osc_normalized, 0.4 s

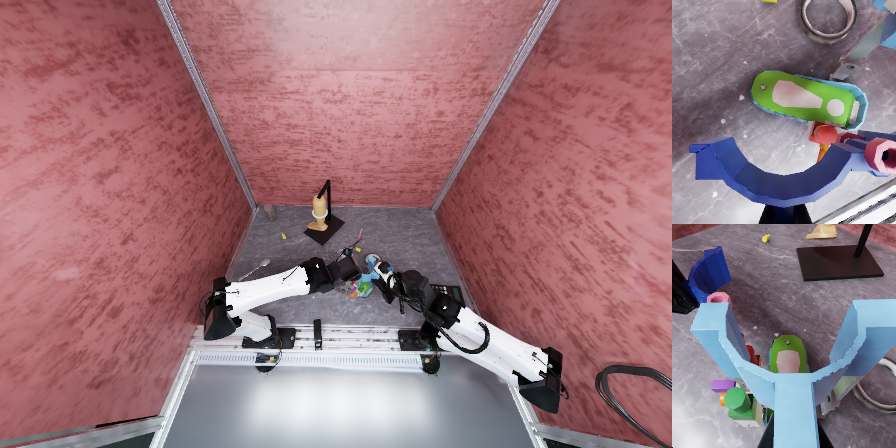R 177 -106 178, 58 64 -51, 75 -66 2, 14. L 175 28 184, 43 -24 -87, -44 -90 4, 8. Camera -130 52 873, 64 0 -77, 1 -100 1

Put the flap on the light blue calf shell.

[-0.001, 0.004, -0.001, 0.001, -0.010, -0.003, 1.00, -0.005, -0.001, 0.001, 0.000, 0.000, 0.000, 1.00]
